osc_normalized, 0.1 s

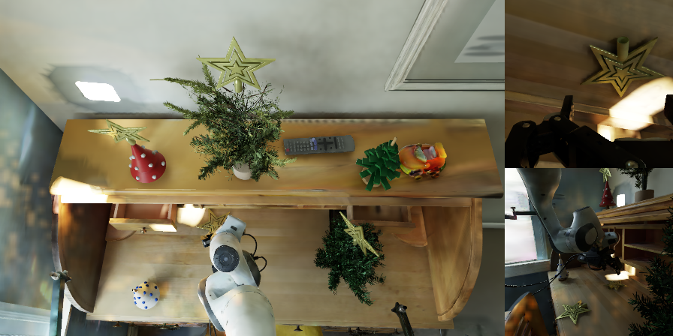R 622 285 107, 44 22 -87, -48 88 -2, 83. Camera 295 53 1413, 40 12 -91, 20 -98 -4

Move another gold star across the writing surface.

[0.012, 0.015, -0.020, 0.011, -0.007, 0.015, -1.00]
